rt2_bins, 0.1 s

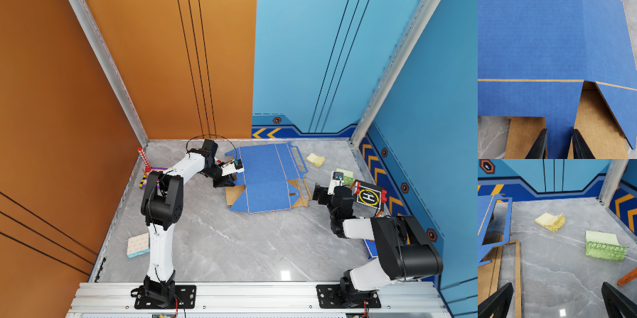R 387 -320 84, 91 -15 -38, -16 -99 2, 93. L 423 88 68, 6 -62 -78, -99 -11 1, 26. Camera -135 49 875, 65 1 -76, 0 -100 -1

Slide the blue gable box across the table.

0 128 128 128 128 128 128 0 132 128 127 128 129 127 211
